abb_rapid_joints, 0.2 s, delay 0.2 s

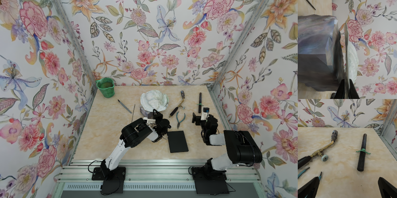R joints -3 88 17 54 0 -2, 377 -324 105, 95 -5 -30, -4 -100 4, 91. L joints -54 132 64 62 -71 -96, 406 19 107, 95 30 -2, 2 1 100, 4. Camera -133 61 901, 64 0 -77, 0 -100 0
T_ROB_R: MoveAbsJ [-2.7,88.5,16.7,54.4,0.2,-2.5], vmax, fine, tool0;
T_ROB_R: g_MoveTo 91.4;
T_ROB_L: MoveAbsJ [-54.2,132.3,63.9,62.2,-71.3,-96.0], vmax, fine, tool0;
T_ROB_L: g_MoveTo 3.9;

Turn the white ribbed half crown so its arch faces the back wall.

T_ROB_L: MoveAbsJ [-54.1,131.9,63.5,61.4,-71.1,-95.7], vmax, fine, tool0;
T_ROB_L: g_MoveTo 0.0;
